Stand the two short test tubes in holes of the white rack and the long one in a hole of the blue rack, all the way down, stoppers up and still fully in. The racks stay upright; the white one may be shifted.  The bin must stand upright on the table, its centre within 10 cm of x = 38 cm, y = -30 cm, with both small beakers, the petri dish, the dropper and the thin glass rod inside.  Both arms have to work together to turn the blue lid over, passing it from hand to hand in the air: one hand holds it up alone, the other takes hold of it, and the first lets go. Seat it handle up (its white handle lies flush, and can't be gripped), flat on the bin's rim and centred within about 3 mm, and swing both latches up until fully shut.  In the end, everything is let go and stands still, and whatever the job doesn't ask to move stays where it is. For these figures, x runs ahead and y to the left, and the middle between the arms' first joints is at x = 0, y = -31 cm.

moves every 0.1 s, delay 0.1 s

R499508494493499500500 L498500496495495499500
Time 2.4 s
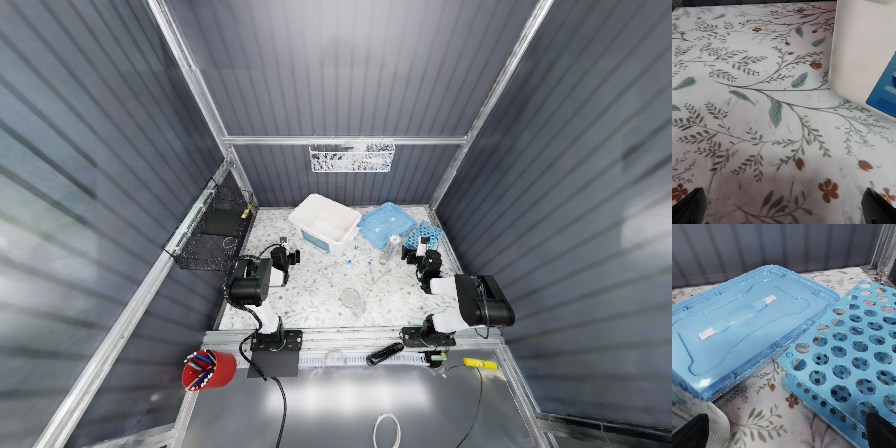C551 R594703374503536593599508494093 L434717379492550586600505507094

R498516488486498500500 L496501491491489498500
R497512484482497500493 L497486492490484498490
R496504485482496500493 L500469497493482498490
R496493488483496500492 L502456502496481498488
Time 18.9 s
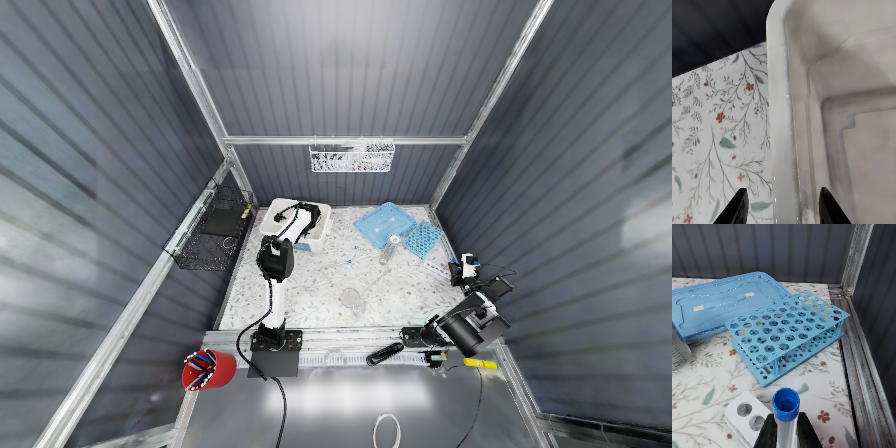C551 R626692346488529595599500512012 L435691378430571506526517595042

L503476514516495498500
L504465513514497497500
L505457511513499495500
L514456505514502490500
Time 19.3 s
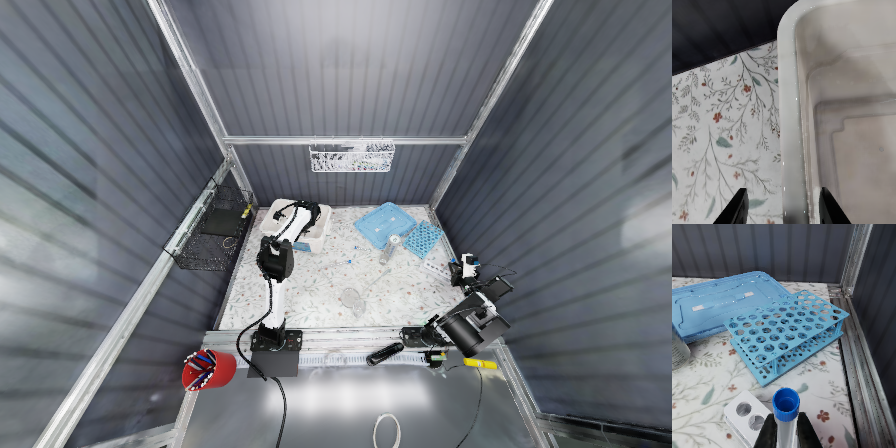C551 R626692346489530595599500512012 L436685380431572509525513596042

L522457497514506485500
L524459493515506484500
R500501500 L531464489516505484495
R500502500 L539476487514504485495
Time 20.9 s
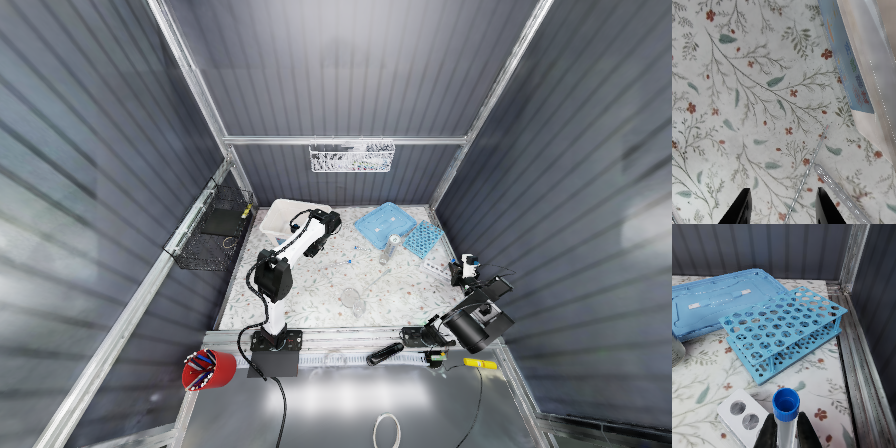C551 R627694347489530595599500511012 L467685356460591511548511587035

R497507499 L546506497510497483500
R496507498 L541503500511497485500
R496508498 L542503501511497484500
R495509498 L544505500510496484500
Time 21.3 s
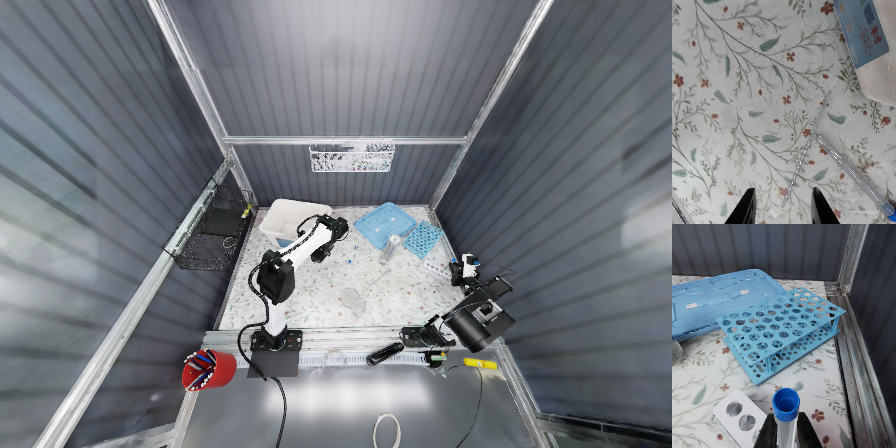C551 R628694347489530595599499511012 L476690351466594508552511585032

R495510498 L549508496509497483500
R494509497 L543504500509497484500
R494509497 L543507499508497484500
R494510497 L545509499507497484500
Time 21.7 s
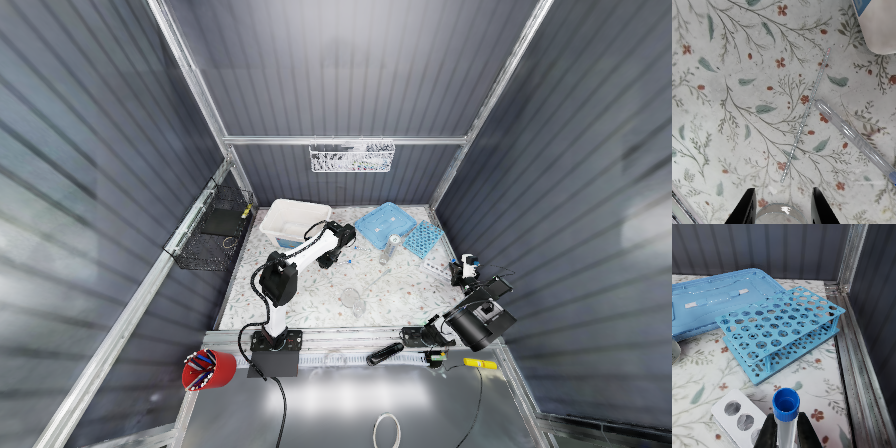C551 R628695347489530595599499511012 L485694346473596507555510583032

R494511497 L550513494506498484500
R494510497 L544508499507497486500
R495510497 L544512499506497486500
R495511498 L545515498505496486500
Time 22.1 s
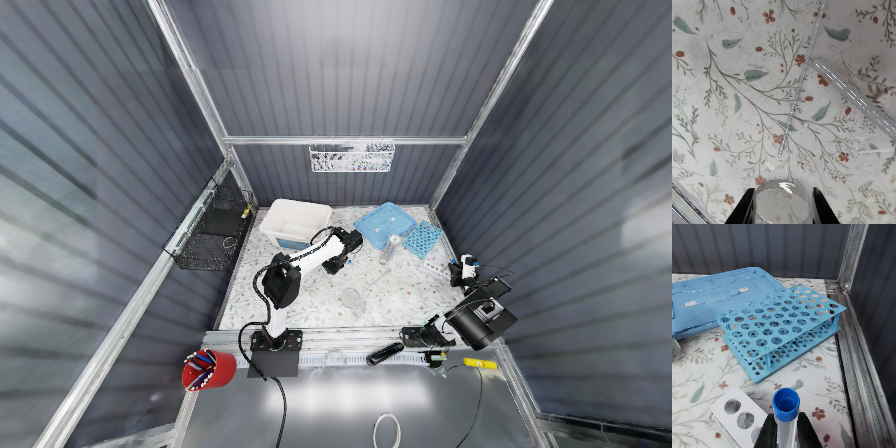C551 R628696347489530595599499511012 L493698340479598505559509580032

R494512497 L550519493503498486500
R494512497 L544513497504497487500
R493516496 L545513497504497486500
R493519496 L545513496504496485500
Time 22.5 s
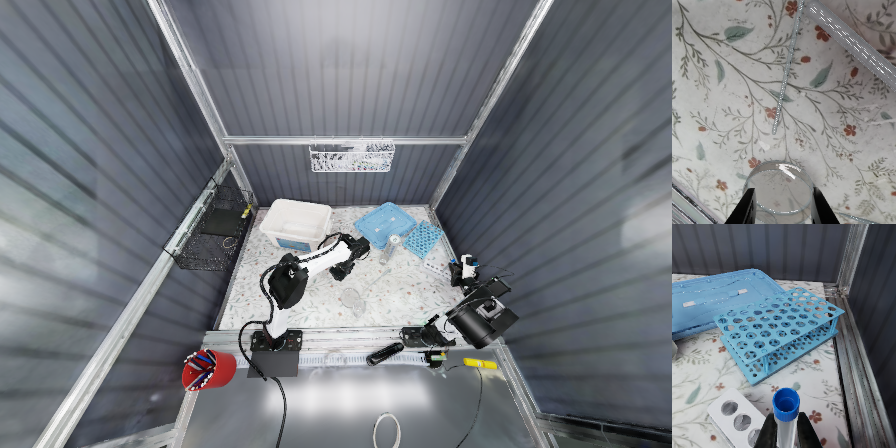C551 R629696347489528595599497512012 L501704335484599502563509577032

R492522495498500502500 L548516493503497485500
R492523494497501503500 L543513496504496487500
R491526494495501505500 L540510498504496487500
R491529493494502506500 L537507501504495487500
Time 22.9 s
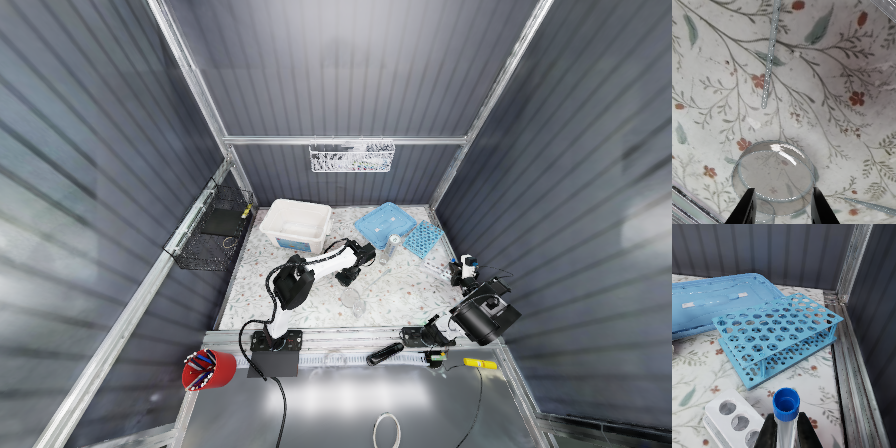C551 R629695348488525596599493514012 L509709330488599499566509575032

R491531492493502507500 L536507500504495488500
R490532491493503507500 L534506501504495489500
R489533491492503508500 L532505502504495489500
R489533490491503509500 L528502504505495489500
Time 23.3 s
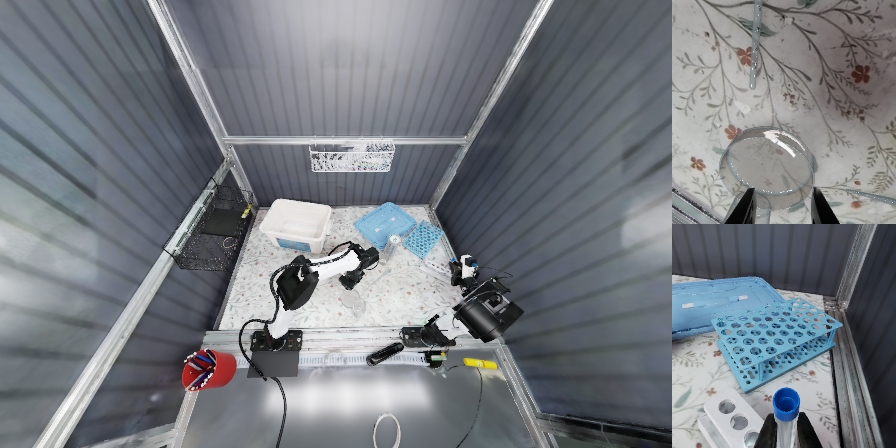C551 R629696349488522597598489515012 L513712328490599496567509573032

R489535490490504510500 L527501505505495489500
R489536490490504511500 L527501504505495490500
R489538489489504511500 L528501504505495490500
R488540489489504511500 L529502503505495490500
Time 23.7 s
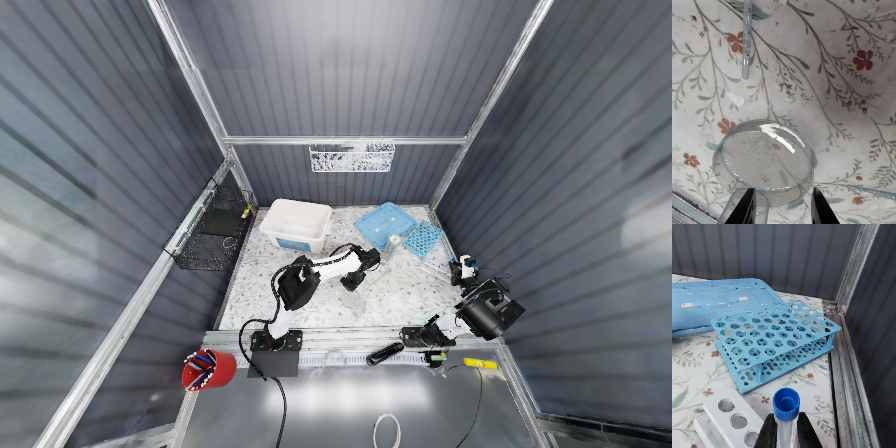C551 R630696349487521597598487516012 L514713327492600496568508573032

R488540488488505512500 L527501504505495490500
R487540488488505513500 L525499506505494491500
R487539487487505513500 L523499507505494491500
R487539487487505514500 L522498508505494491500
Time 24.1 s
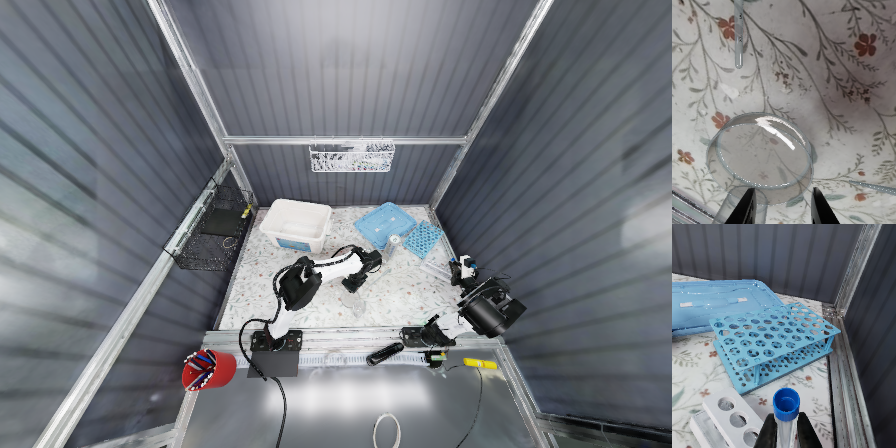C551 R630696350487520597598485516012 L516714326493600495569509572032

R487539487487505514500 L522497508506494491500
R487539487487505514500 L522497508506494491500
R487539487487505514500 L520496507505495492500
R487539487487505514500 L516496507504496493500
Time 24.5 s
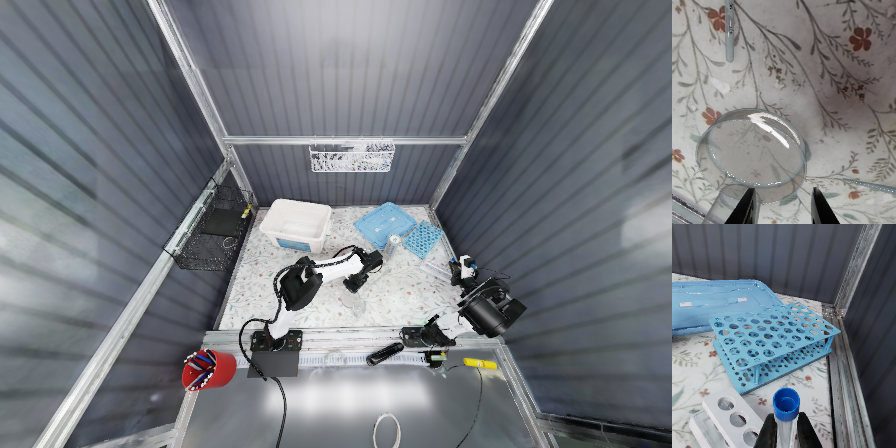C551 R630696350487520597598485516012 L518715326496600497567505574032

R487539487487505514500 L511496506503497495500
R487539487487505514500 L508496505503498496500
R487539487487505514500 L504496503
R487539487487505514500 L502496502
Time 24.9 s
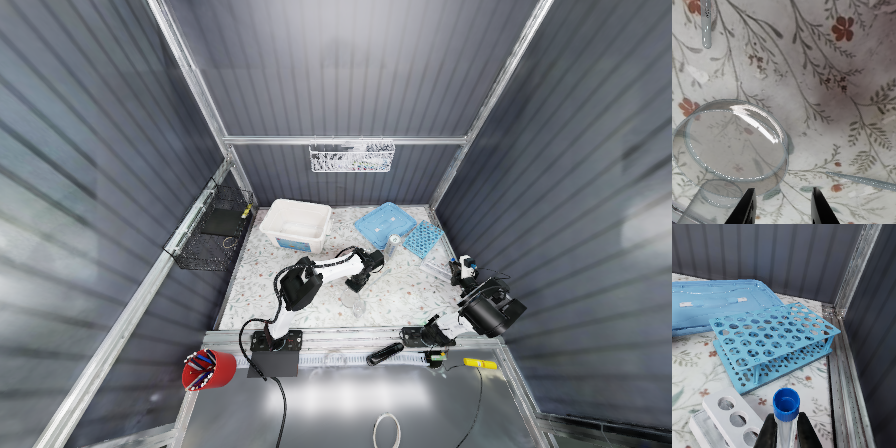C551 R630696350487520597598485516012 L521715328500600499564500577032

R487539487487505514500 L501496501
R487539487487505514500 L500496500
R487539487487505514500 L499496500
R487539487487505514500 L499497500
R487539487487505514500 L499497500
R487539487487505514500 L499497500
R487539487487505514500 L499498500
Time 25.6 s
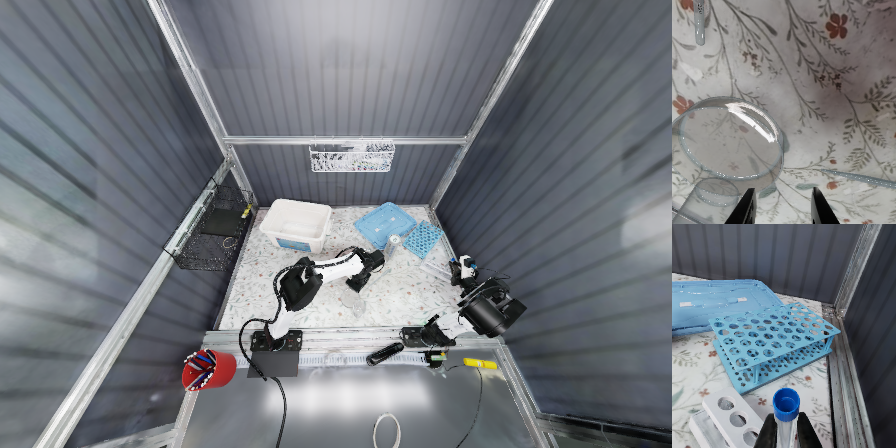C551 R630696350487520597598485516012 L521714328501600500564499577032

R487539487487505514500
R487539487487505514500
R500500500500500500500 L500500500
hold
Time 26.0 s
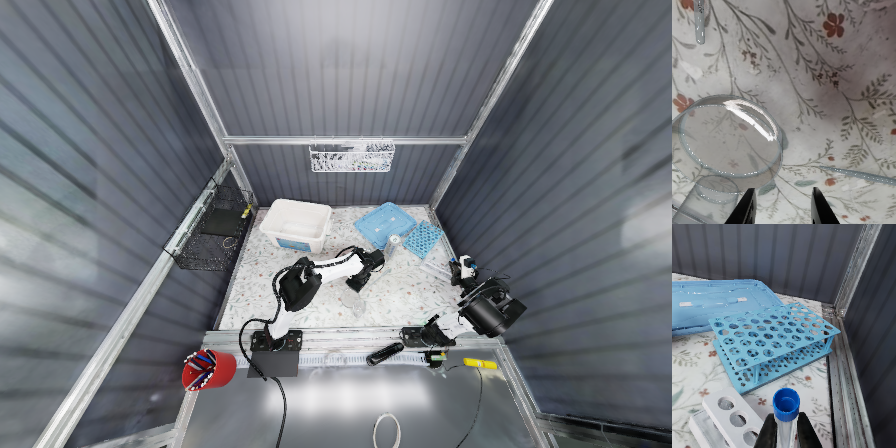C551 R630696350487520597598485516012 L521714328501600500564499576032

hold
R499502499
R499502499
R499498499
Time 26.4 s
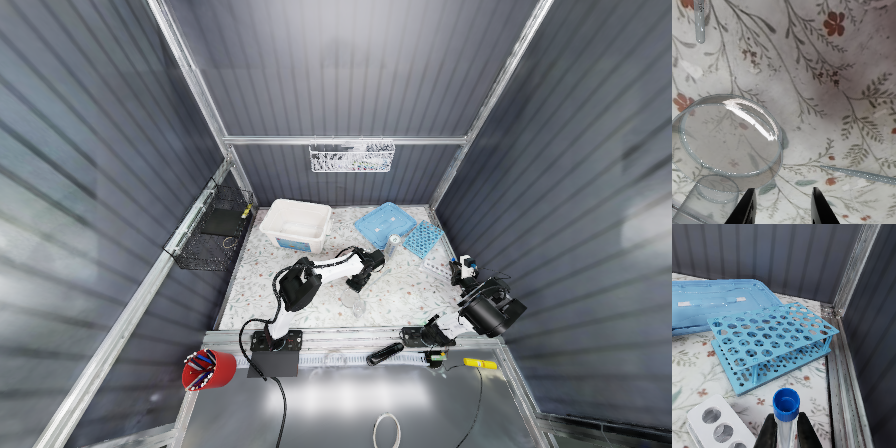C551 R630696350487520597598485516012 L521714328501600500565499576032

R499494499
R498492499499501501500
R498490498498501502500
R495492496495502505500
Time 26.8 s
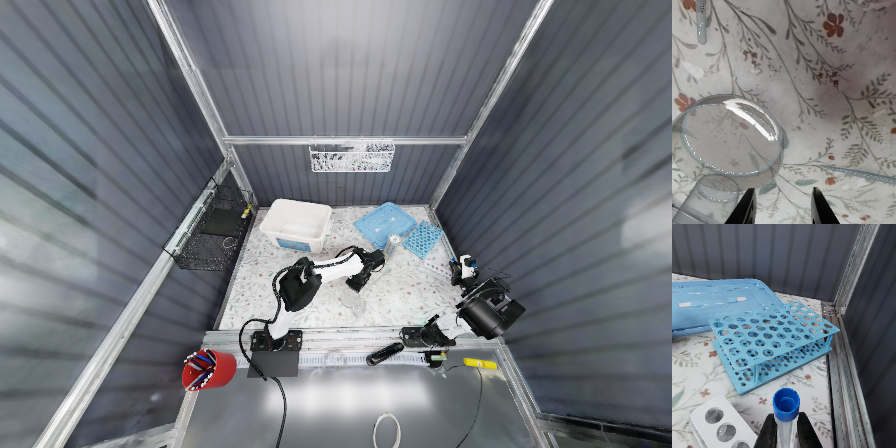C551 R630695349488521597598486515012 L521713328501600500565499576032

R493495494492503509500
R491498493491503510500
R490501492491503511500
R491504494492502510500 L500510501
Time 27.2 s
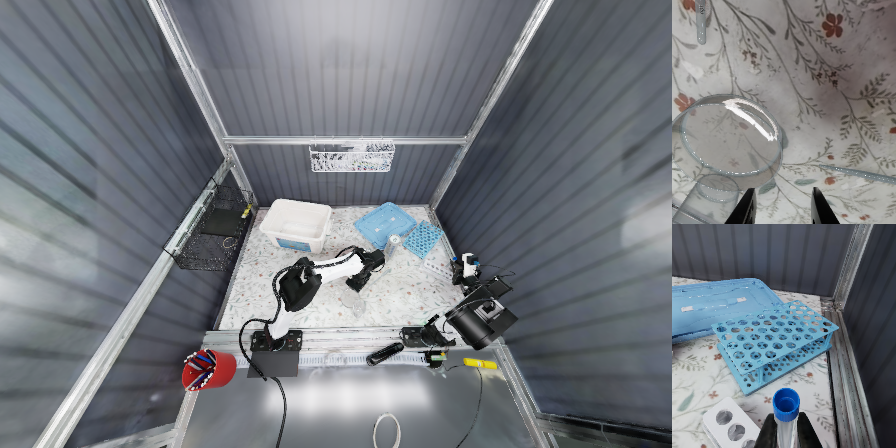C551 R629692348490526596599493513012 L521713328501600500565499576032

R492505495494501508500 L501517501
R495503497496500505500 L501518501
R496502499 L499523500
R498500500 L497526499
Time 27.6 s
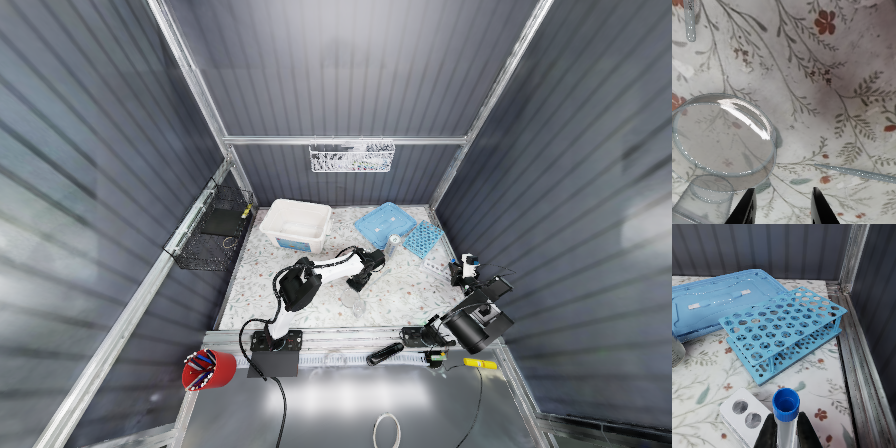C551 R627694346489531594599502511012 L522714328503600501565497576032

R498500500 L496527498
R498500501 L496525499
L497520499
R498501501 L497519499
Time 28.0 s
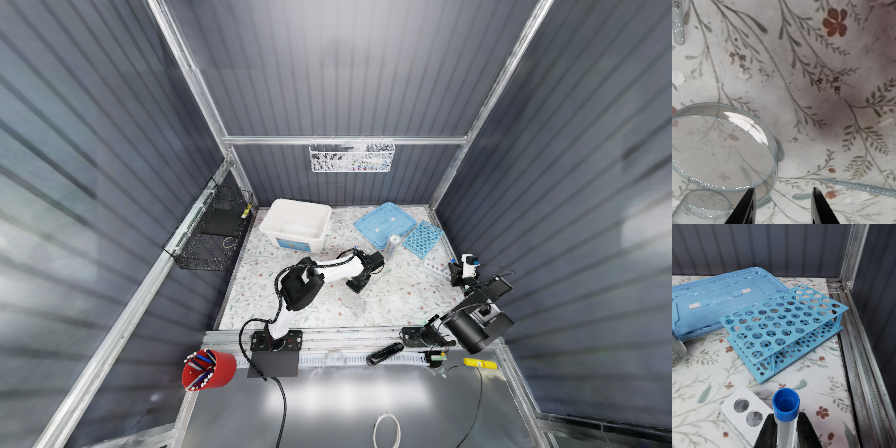C551 R627694346489531594599502511012 L522718328502600501565498576032

R498502501 L496520498
R498503501 L495522498498500503500
R498503501 L495521498498500503500
R498502501 L496518498
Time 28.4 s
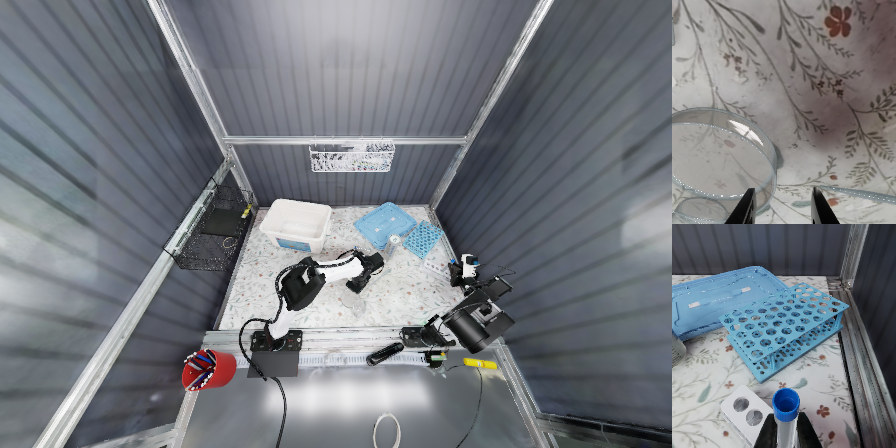C551 R627695346489531594599503511012 L522720328502600501565498576032

R497501500 L496515498
R497501500 L495513498
R497501500 L495513498
R497501500 L494513497
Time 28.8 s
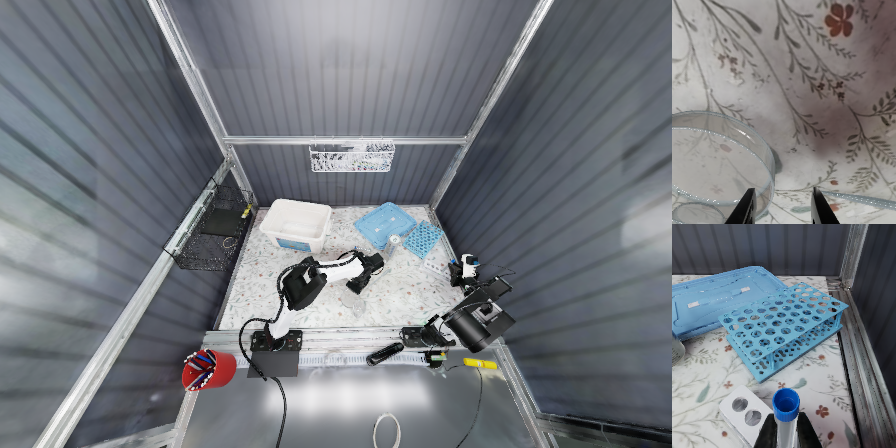C551 R628695347489531594599502511012 L522721328502600501565498576032

R497501500 L495513497
R496502499 L495512498
R497502499 L498508499
R498501500 L499503500
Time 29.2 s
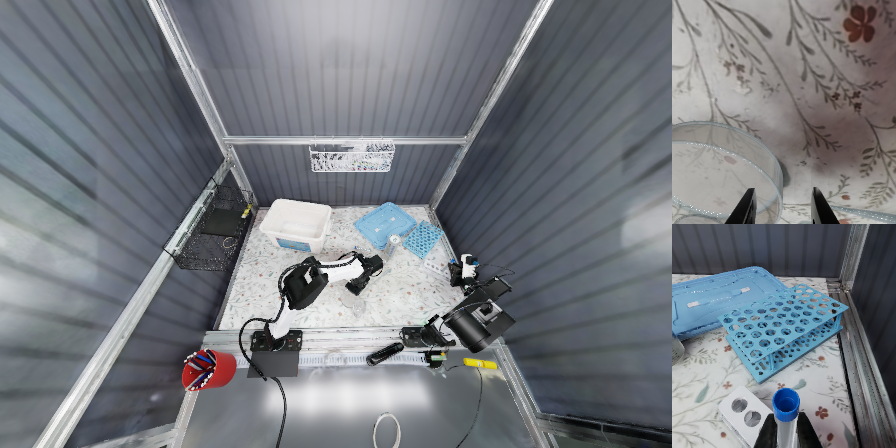C551 R627695346489531594599501511012 L521724327500600500565500576032

R499499500
hold
hold
hold
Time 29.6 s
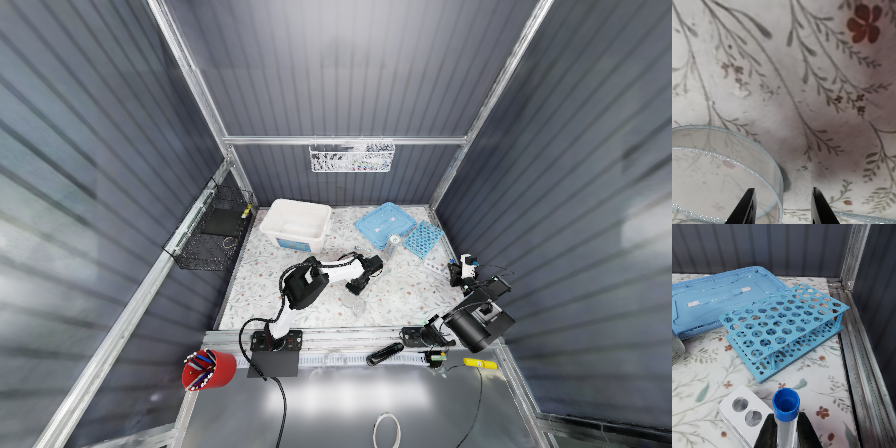C551 R627695347489531595599501512012 L521724328500600500565500576032

L500499500500500500468
L500499500500500500467
L500499500500500500488
hold
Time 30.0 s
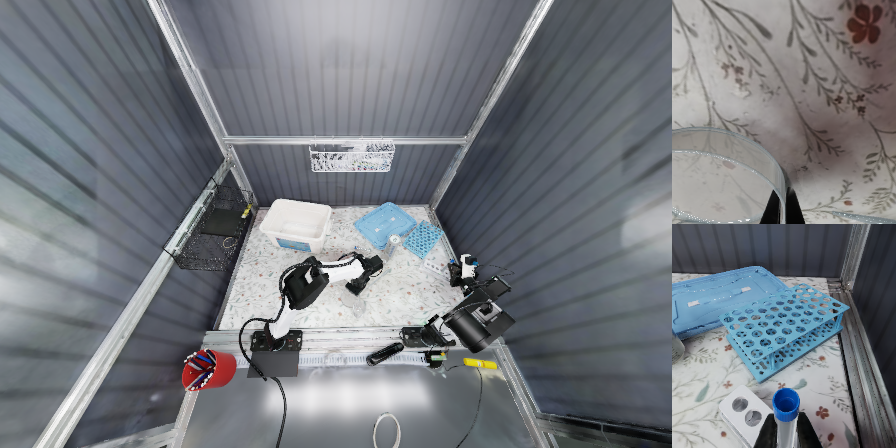C551 R627695347489531595599501512012 L521724328500600500565500576003

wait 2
L499491500
L499483500
L494473501501506503498
L490463504503511505498
L488453511505515505498
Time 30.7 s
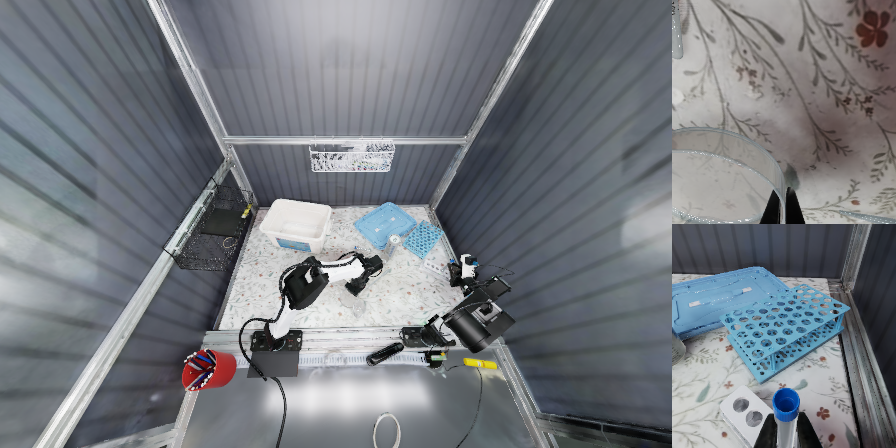C551 R627695347488530595599501512012 L520722327496600499568503574003

L486447516506517505498
L487451515506515503498
L483453520506514503498
L479455523506514503498
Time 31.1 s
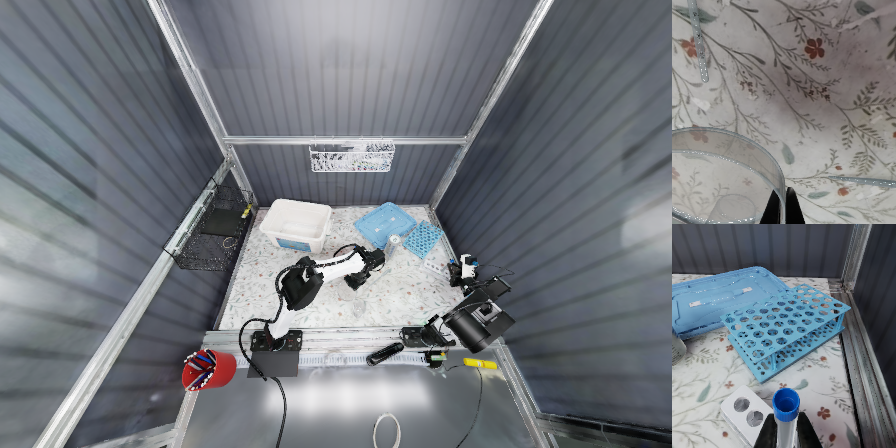C551 R627695347488531594599501512012 L517711331493600504578503562003

L479453527507515503498
L479451530508515502498
L479450530508516502498
L478452530508515502498
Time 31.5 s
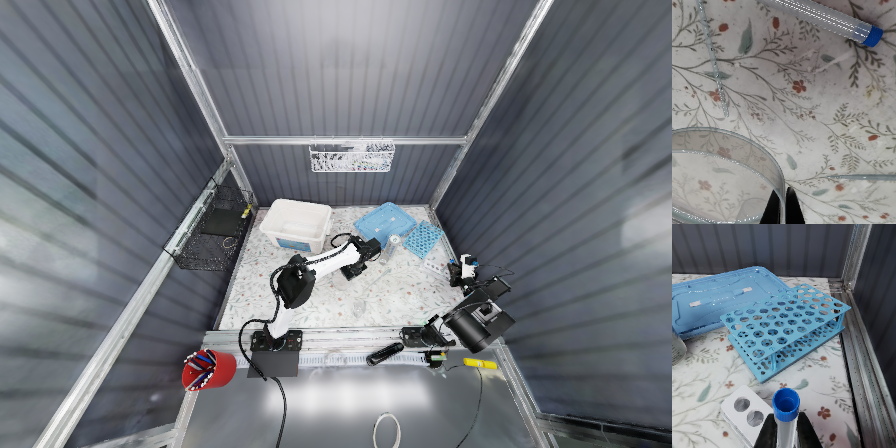C551 R627695347488531594599501512012 L512701339491599509586503552003

L477453531508515503498
L476454531508515503498
L476455531508515502497
R500501500 L475457532508515502498
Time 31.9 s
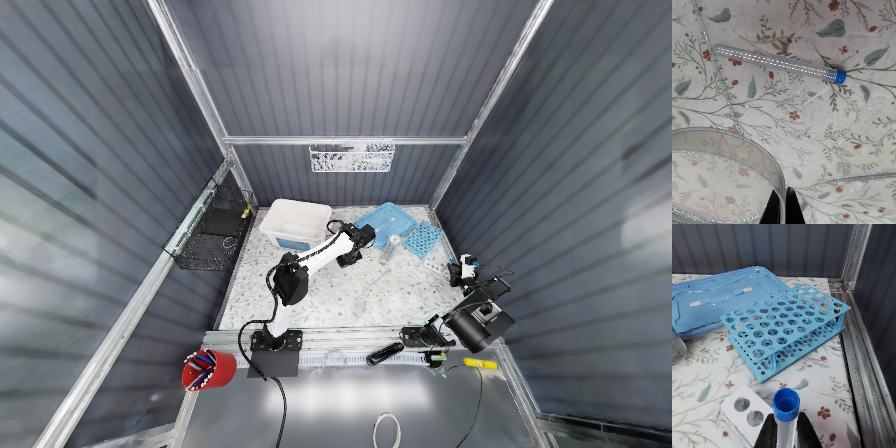C551 R627695347488531594599501512012 L507691349491598515592502540003

R500502500 L475458532508515502498
R499503500 L476457533509515502498
R499504500 L476459534509515502498
R500505500 L475462534509516502498
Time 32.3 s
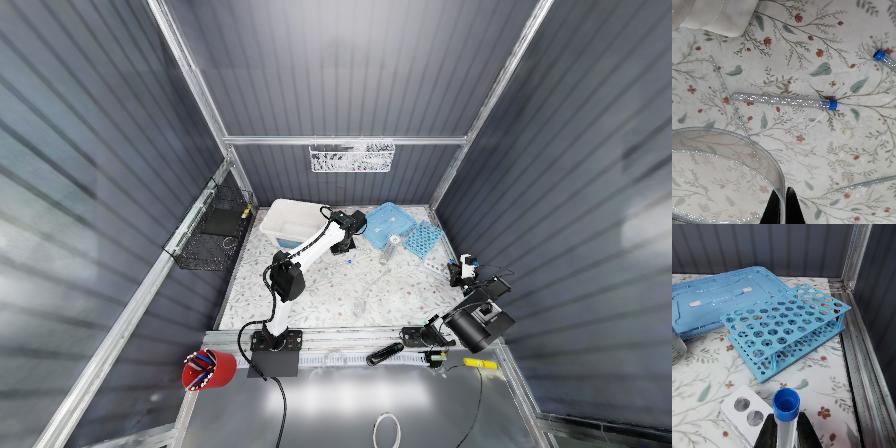C551 R626695346488531594599501512012 L500681359493597521596501528003

R500505501 L476467533508515502498
R501505501 L475471535508515502498
R501506501 L477472537508514502498
R501506501 L478476538507514502498
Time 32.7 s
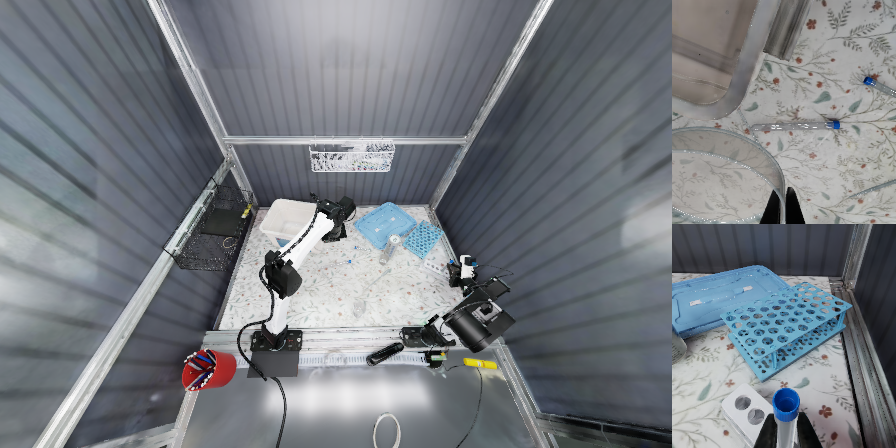C551 R626696346488531594599501512012 L491672368495596528599501516003

R501507501 L477481539506514502498
R501508501 L476485538506514502498
R500509501 L476486537506514501498
R500511501 L476491538505515501497
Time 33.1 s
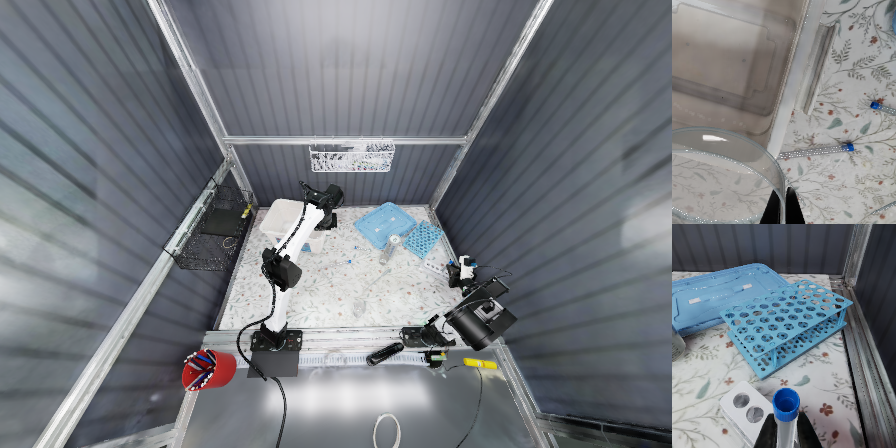C551 R626698346488531594599502512012 L482668380495595532600503505003

R501512501 L478495537504515500497
R501511501 L480499534504514500497
R501507501 L487499525503511500497
R501506501 L492500520503509499498
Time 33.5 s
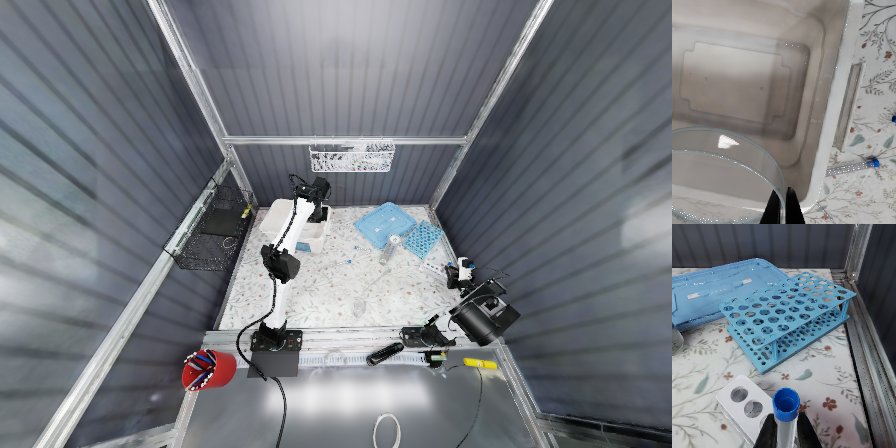C551 R626701346488531594599503512012 L473670389497595531600505495003

R501507501 L495500518503508498497
R501509501 L495502516503506498497
R501508501 L493502518503504498497
R501506501 L495501518504504498498
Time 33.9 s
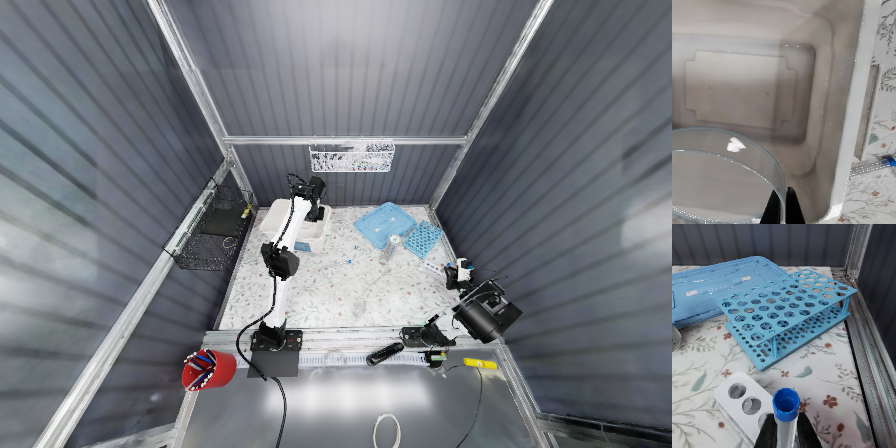C551 R626703346488531594599503512012 L471672391498596529599506489003

R501504501 L499499516504503498498
R501504501 L500497514505502498498
R500505501 L500496513505502497498
R500507501 L498497513504502497497
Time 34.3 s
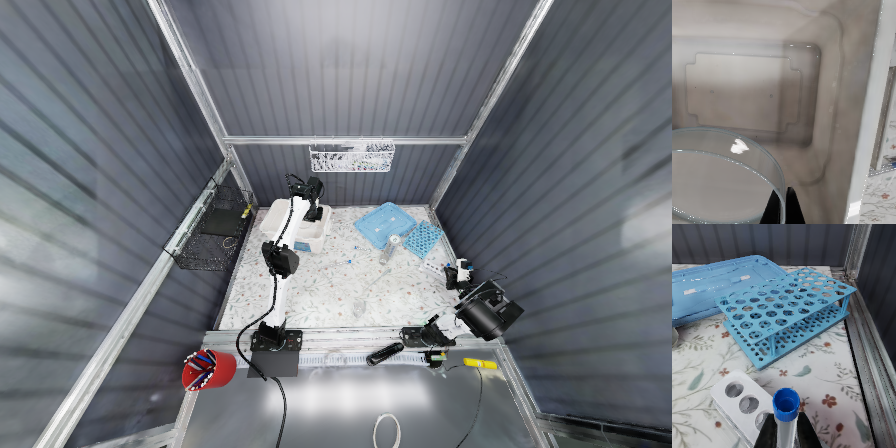C551 R627704346488531594599502512012 L470674393498596528599506486003

R500508500 L496499514504501498498
R500507501 L497499514504501498498
R500504501 L500497512505501498498
R500502501 L502495511505501497497
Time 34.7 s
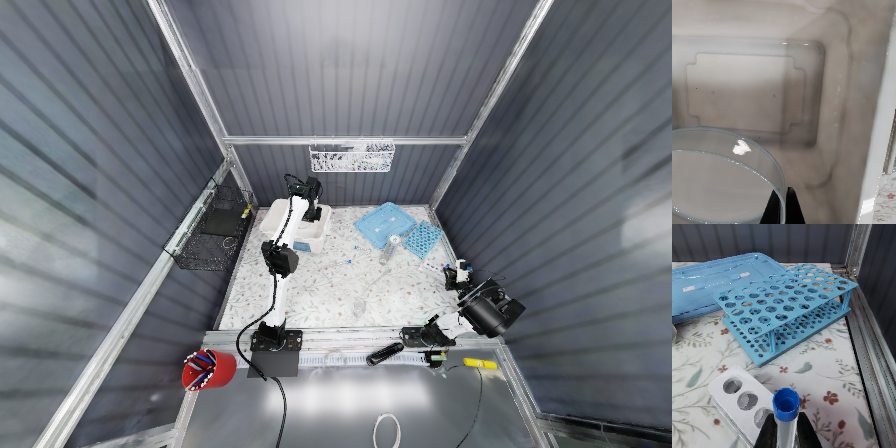C551 R626706346488531594599502512012 L468676393498596527599506485003

L502494511506500497497
R499502500 L502492511506500497498
R499503500 L502491511506500497497
R499502500 L502489511507500497497
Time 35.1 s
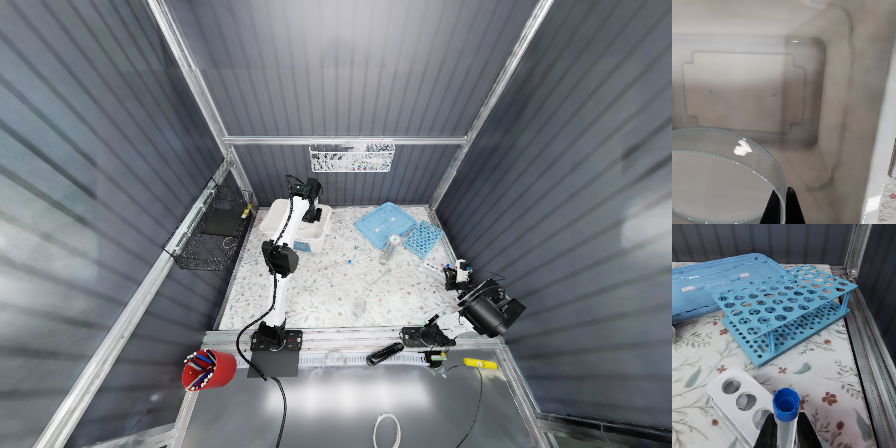C551 R626706346489531595599501512012 L468677394498597526599506485003

R500502501 L501489510506500497498
L501490508505500498497
L501492504504500499497
L501496502
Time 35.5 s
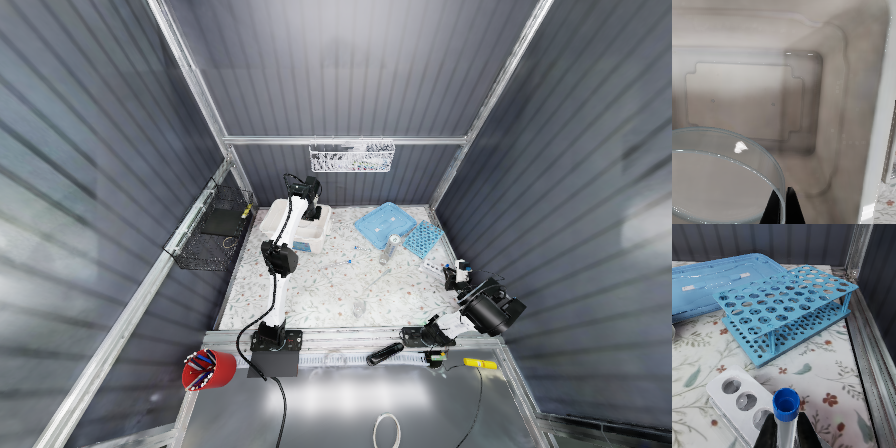C551 R626706347488530595599500512012 L468675396500595531599504485003

hold
L500498498
L500496498
L500496497
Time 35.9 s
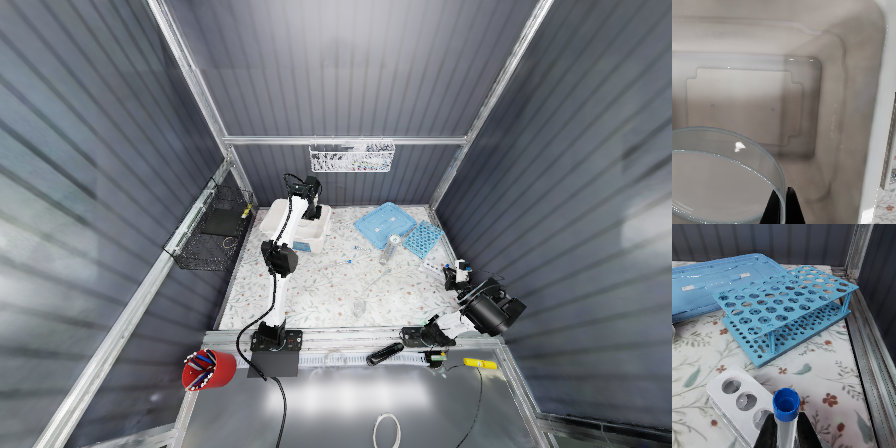C551 R626706347488530595599500512012 L468676397500595531599504485003

L500496497
L500496498
L499497498
L499499498
L499499498
hold
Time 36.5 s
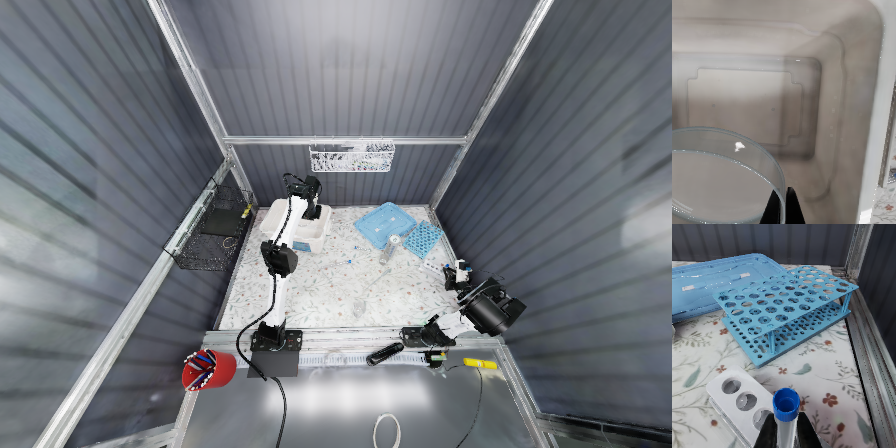C551 R626706347488530595599500512012 L468675397501595532599504485003

L499501499
L499503499
L499503500
L500503500
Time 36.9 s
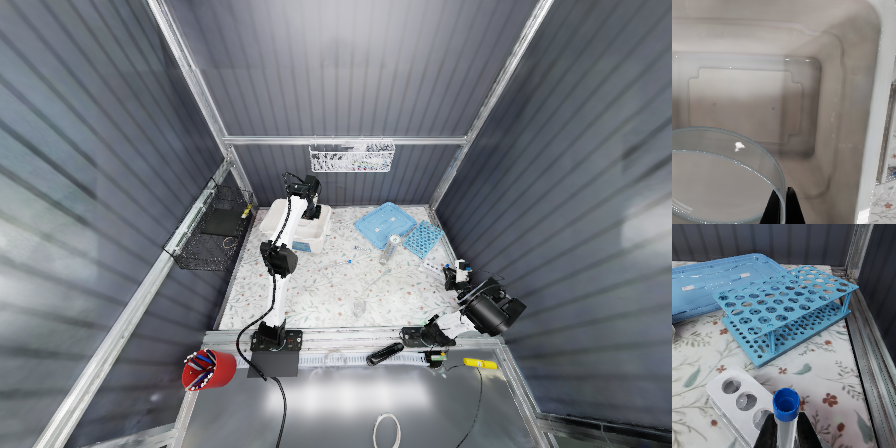C551 R626706347488530595599500512012 L468674396501595532599504485003

L500503501
L500503501
L499502501
R500501499500501500519 L500502501
R500500499500501500519 L500502501
R500499500500500500512 L500502501
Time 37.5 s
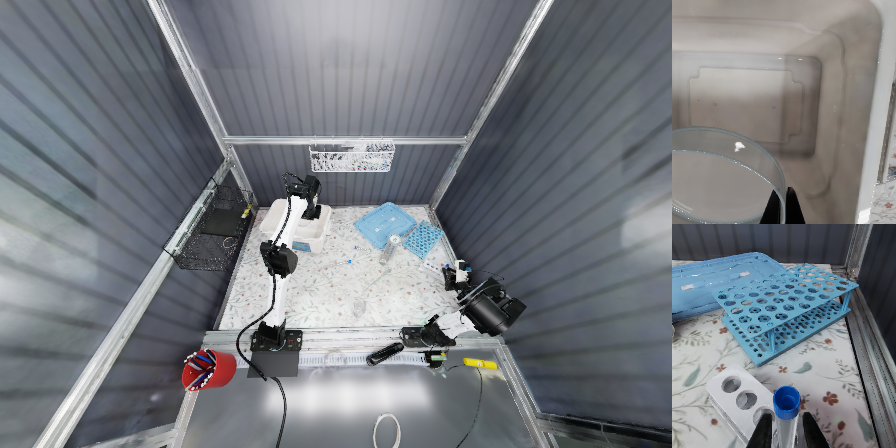C551 R626707346489531594599502511030 L468674396500595532599505485003

R502495502 L500502501
R502495502 L500502501
R502495502 L500502501
R497495495501498501500 L500502501
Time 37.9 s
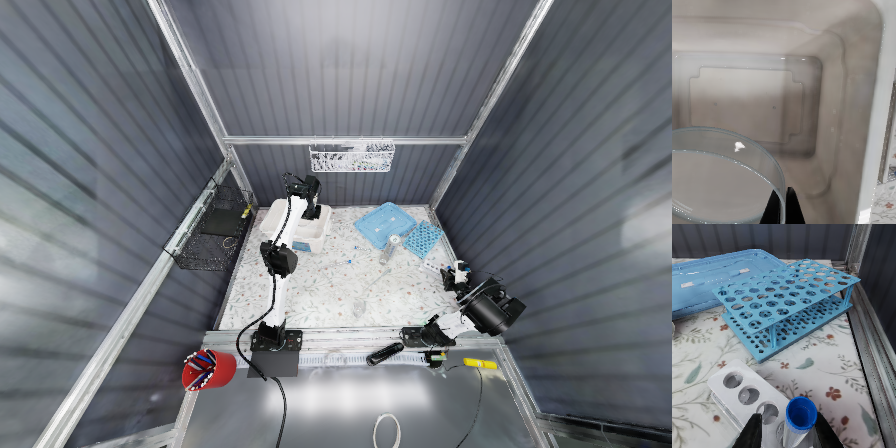C551 R626707346489532594599502511030 L468674396500595532599505485003

R493496488499496503500 L501502501
R492492480500496503500 L501502501
R494488475501496502500
R489484474502495498500
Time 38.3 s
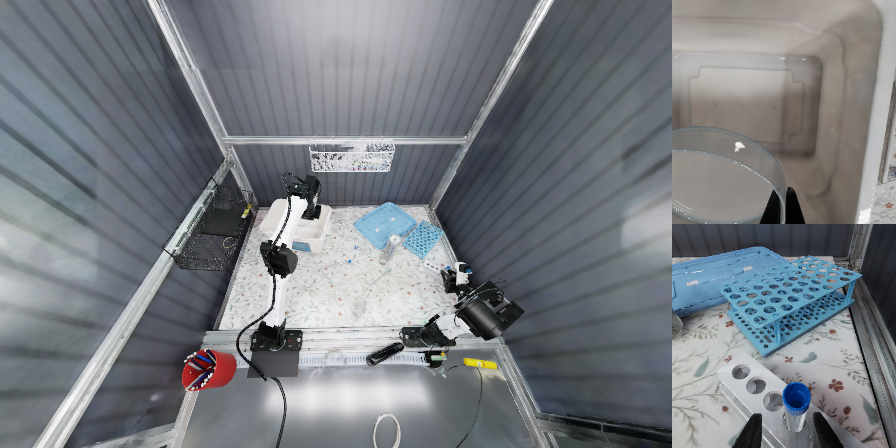C551 R626706341489533594599503511030 L468674396500595532599505485003

R483481474503495495500
R468484485501489493500
R457488495499484492500
R450494506497480494500
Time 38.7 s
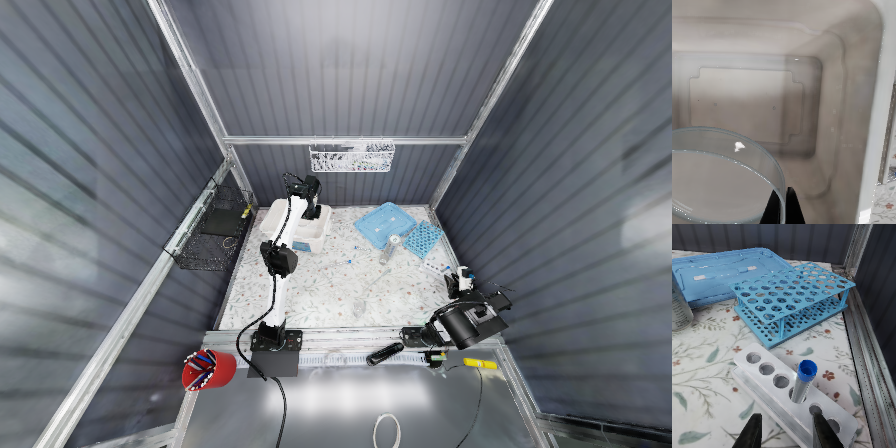C551 R620701336486534593598493517030 L468674396500595532599505485003

R450497512496479495500
R468500508496486497500
R473502509496488496500
R472501511496487495500
